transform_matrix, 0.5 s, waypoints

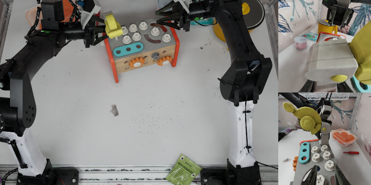R 498 -64 219, -8 98 -17, 100 8 0, 29. L 481 103 182, 24 -93 -27, -94 -30 18, 36. Camera 12 10 876, 33 -1 -94, 0 -100 1
right matrix: -0.012 0.997 -0.082 0.498 0.166 0.083 0.983 -0.064 0.986 -0.002 -0.167 0.219; gripper: 0.029
left matrix: 0.245 -0.939 0.243 0.481 -0.207 -0.295 -0.933 0.103 0.947 0.178 -0.267 0.182; gripper: 0.036

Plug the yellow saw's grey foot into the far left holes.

right gripper: 0.030
left matrix: 0.150 -0.955 0.257 0.483 -0.250 -0.288 -0.925 0.108 0.957 0.074 -0.281 0.179; gripper: 0.000
